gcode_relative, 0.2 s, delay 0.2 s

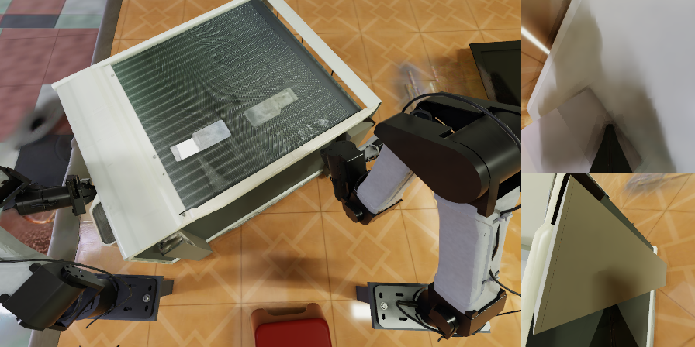R 372 -188 263, 84 -8 -54, -49 -54 -69, 0. L 262 453 188, 38 -81 -44, 80 5 60, 0. Camera 54 0 887, 36 2 -93, 3 -100 -1

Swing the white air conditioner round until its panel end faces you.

T1 G91 G1 X6.9 Y-10.4 Z4.1 A-2.7 B0.5 C4.8 S0.0
T2 G91 G1 X-8.2 Y-13.9 Z-0.2 A-0.5 B2.6 C-2.0 S0.0
